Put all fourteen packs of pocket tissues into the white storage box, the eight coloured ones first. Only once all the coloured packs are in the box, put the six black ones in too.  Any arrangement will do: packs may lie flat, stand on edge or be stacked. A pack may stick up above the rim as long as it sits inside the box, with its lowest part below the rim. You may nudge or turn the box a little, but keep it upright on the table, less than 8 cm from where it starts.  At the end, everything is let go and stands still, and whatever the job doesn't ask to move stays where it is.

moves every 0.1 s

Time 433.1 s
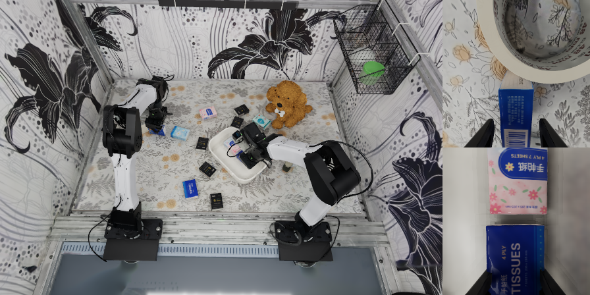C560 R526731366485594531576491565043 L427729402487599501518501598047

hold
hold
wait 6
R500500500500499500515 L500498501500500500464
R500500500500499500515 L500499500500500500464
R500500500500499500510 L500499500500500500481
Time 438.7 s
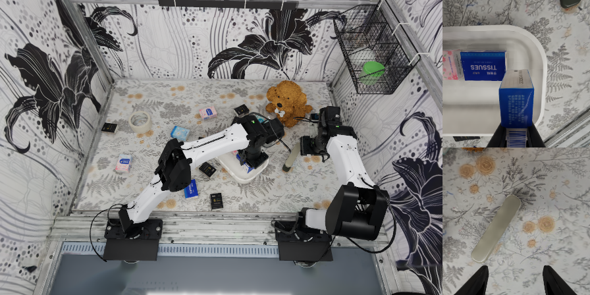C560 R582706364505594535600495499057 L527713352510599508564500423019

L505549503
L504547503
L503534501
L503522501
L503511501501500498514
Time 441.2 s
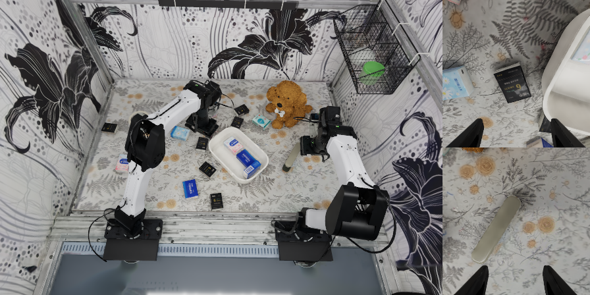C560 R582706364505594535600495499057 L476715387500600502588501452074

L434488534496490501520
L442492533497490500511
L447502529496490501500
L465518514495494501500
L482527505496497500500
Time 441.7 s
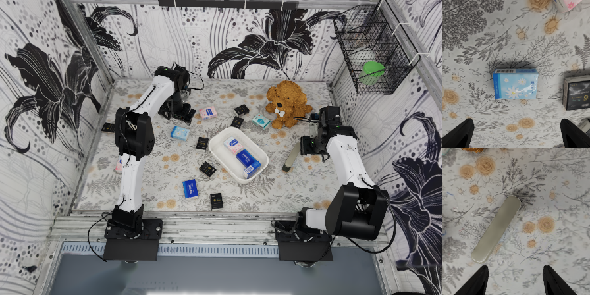C560 R582706364505594535600495499057 L452716401499600500595501468089

L496529499
L504529499
L506518502
L506509503
L506503503
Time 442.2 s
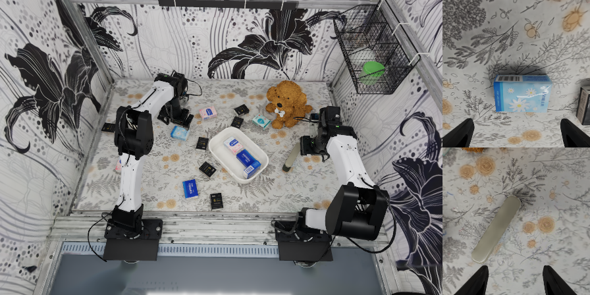C560 R582706364505594535600495499057 L450723401499600499595501468089

L505502500
L504502498
L504502498
L504502498
L504502498
L503502498
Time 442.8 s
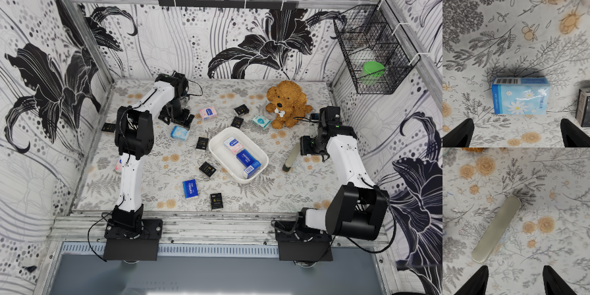C560 R582706364505594535600495499057 L451724401499600500595501467089

L502501498
hold
hold
hold
L500508500
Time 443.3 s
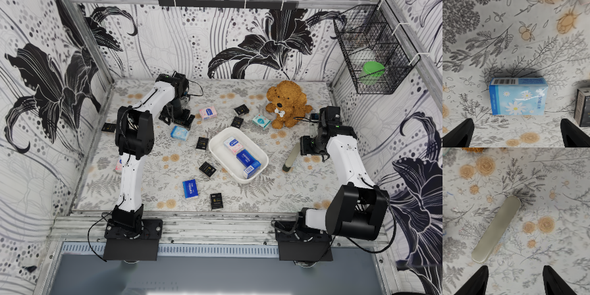C560 R582706364505594535600495499057 L451724401500600499595500467089

L501515500
L502525501
L503531503
L503528504
L502521505
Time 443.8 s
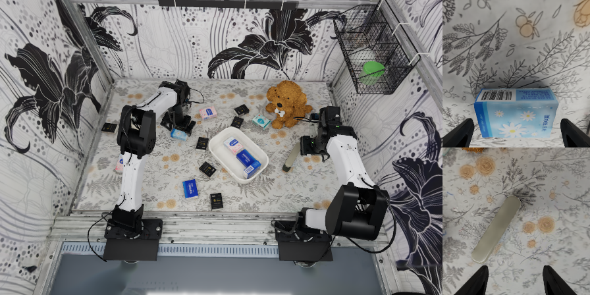C560 R582706364505594535600495499057 L451734399499600496594500467089

L502510507
L502503507
L502501506
L501501504
L501501502
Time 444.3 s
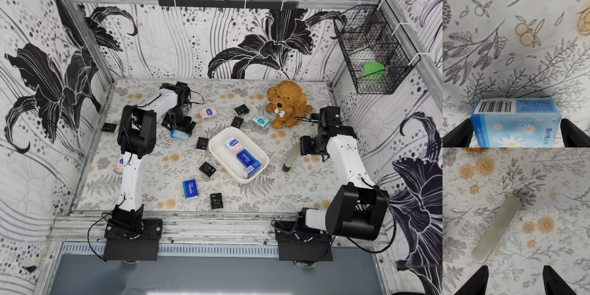C560 R582706364505594535600495499057 L452735400500600498594500467089

L500501502
hold
hold
hold
hold
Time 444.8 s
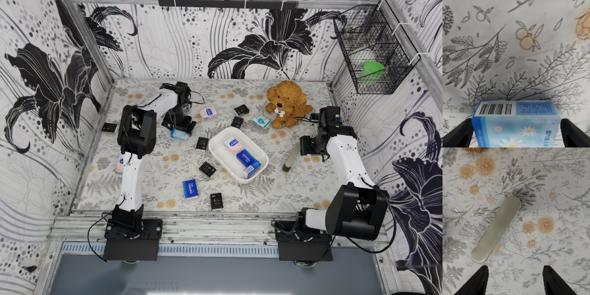C560 R582706364505594535600495499057 L452735401500600499594500467089

hold
L500500499499500500468
L500500500499500500468
L500500500499500500483
L500499500500500500493
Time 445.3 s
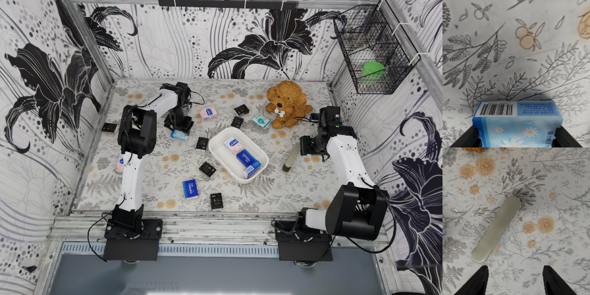C560 R582706364505594535600495499057 L452736401500600499594500467066

L500498500500500500493
L500498500500500500493
L502488499
L504478498
L517463492501505501490
L530450485502509501490
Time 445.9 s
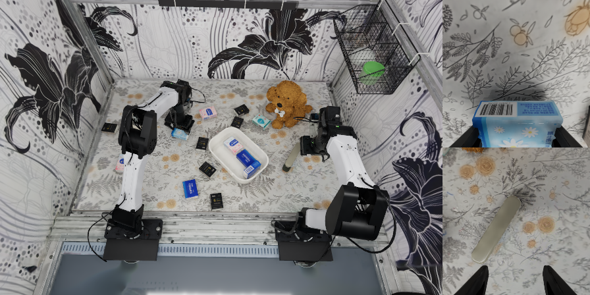C560 R582706364505594535600495499057 L454732400499600497594500465066

L547443475503514502490
L556437468505517503490
L561435464507519503490
L561437463507520503490
L558446463507519504490
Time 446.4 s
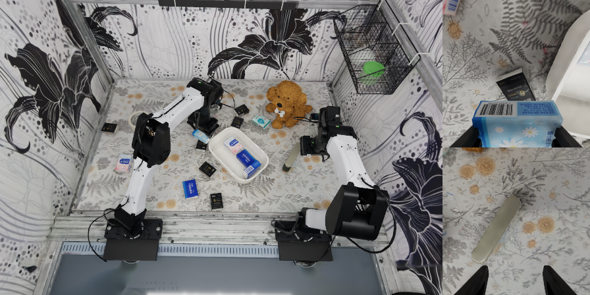C560 R582706364505594535600495499057 L482715387498600501581502441066

L556455463507518504490
L545477467505515505490
L536497472502512506490
L518515483499507507490
L505521495499503507490
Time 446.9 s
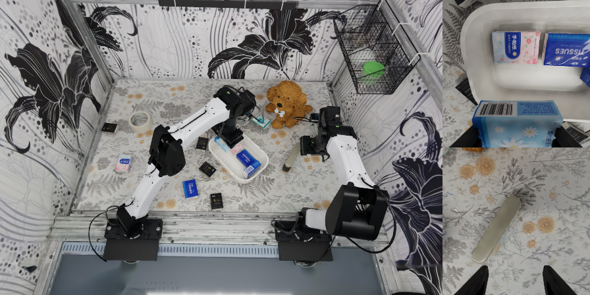C560 R582706364505594535600495499057 L502709373496600505566506425066

L496512503500500504490
L495504505502499503490
L496500504
L496500504
L496500504
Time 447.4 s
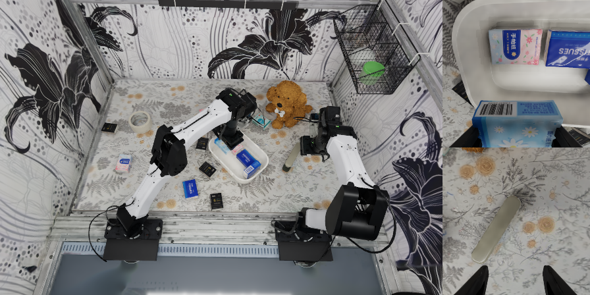C560 R582706364505594535600495499057 L502712373494600504566507425066

L496500504
L497500503
L498499503
L499499502
L500499502
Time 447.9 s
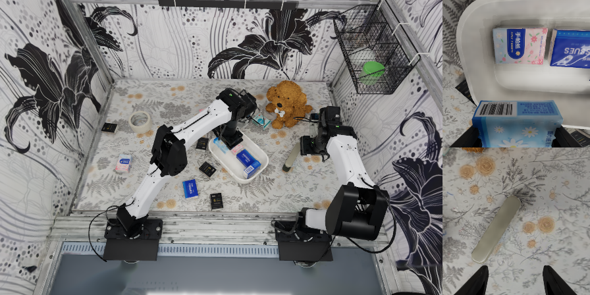C560 R582706364505594535600495499057 L501712374492600505566509425066

hold
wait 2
L500507501
L500515500
L499533500499499500490
L501542502499498499490
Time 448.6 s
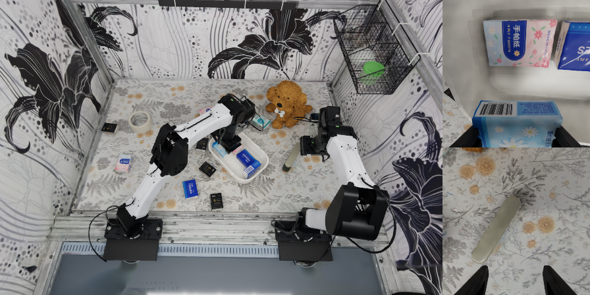C560 R582706364505594535600495499057 L499721373488599502566510425066

L504538505501498497490
L508531507503499496490
L509523506503499495490
L508518504502500496490
L507510503502500497514
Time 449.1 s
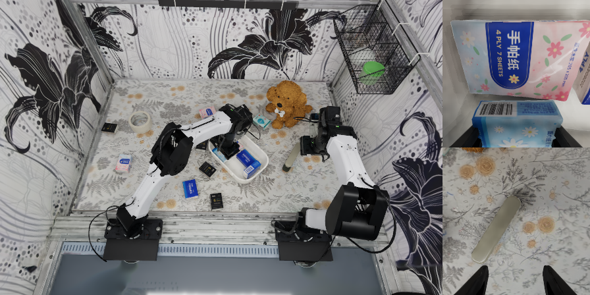C560 R582706364505594535600495499057 L499732374489599503567510427067

L506504502501500498514
L504502501500500498511
L503502499
L502502499
L502502498
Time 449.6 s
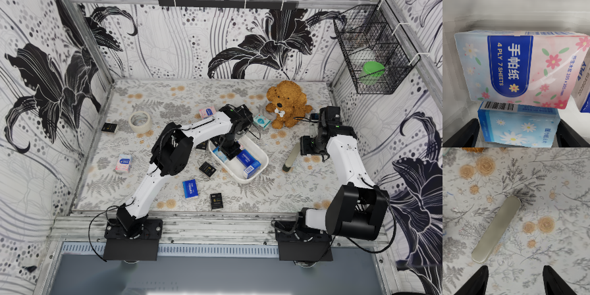C560 R582706364505594535600495499057 L500733375491599505568510427079

L501491498
L501480498
L499456498
L498436499
L484436495499499500500
L468446490498497502500
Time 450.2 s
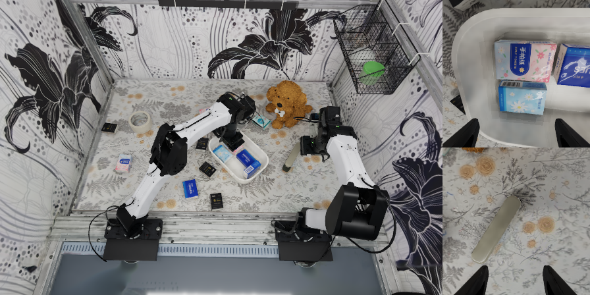C560 R582706364505594535600495499057 L501717377493600507569510428079

L443471483496496503500
L432479483499496501500
L424486485503496497500
L428489493508497493500
L430495497510496491500
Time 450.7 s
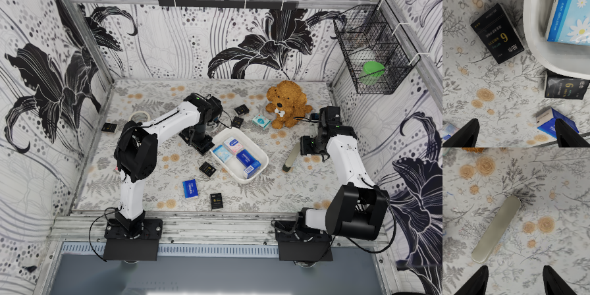C560 R582706364505594535600495499057 L469715368487599500576509436079

L431499500510496491500
L430501501510493491500
L430502500510492491500
L429502499511489491494
L429502499511487492494
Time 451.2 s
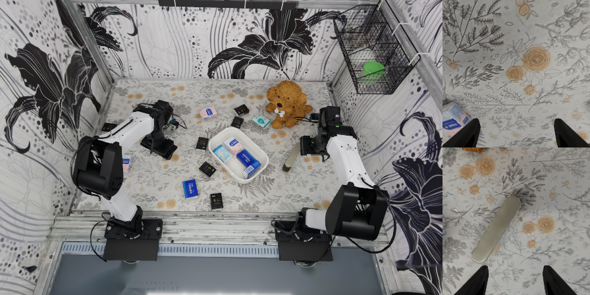C560 R582706364505594535600495499057 L435719364494600503588507454075

L429503499510484492494
L428504499510482492500
L432504498508481493500
L434504498508480494500
L453500501507485495500
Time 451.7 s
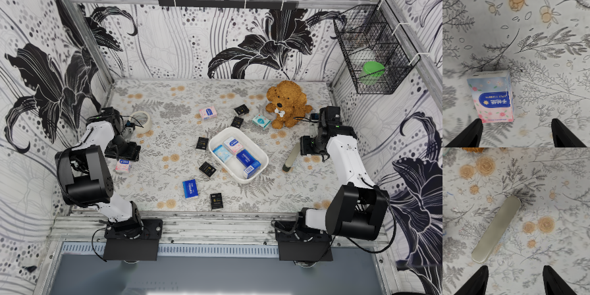C560 R582706364505594535600495499057 L402723360499600508599502489071

L468500502506490496500
L488500504504498497500
L499500505503502498500
L503498506503503498500
L503498505503503499500
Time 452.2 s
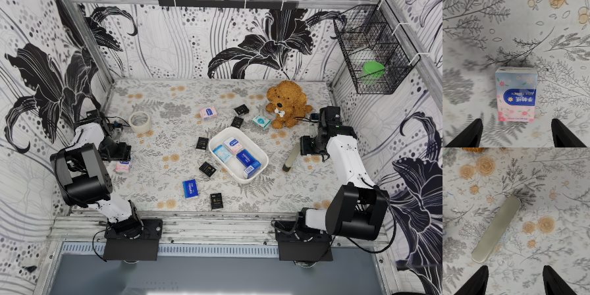C560 R582706364505594535600495499057 L396724360500600510600500496071

L503498504503503499500
L503498504502503499500
L502498503
L502498502
L501498502
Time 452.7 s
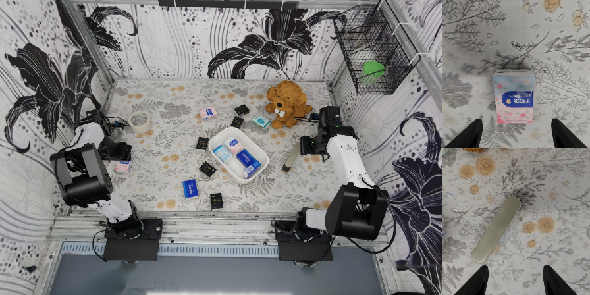C560 R582706364505594535600495499057 L397723360502599511600499494071

L501498501
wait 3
L499498501
L499498501
L499498501
L499498502
L498506502
L498514503
L497525502
L499536499
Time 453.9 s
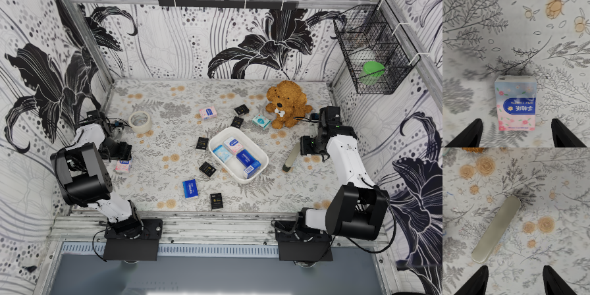C560 R582706364505594535600495499057 L397726362501599513600500494071

L499536497
L499529499
L498517501
L499511500
L500509497
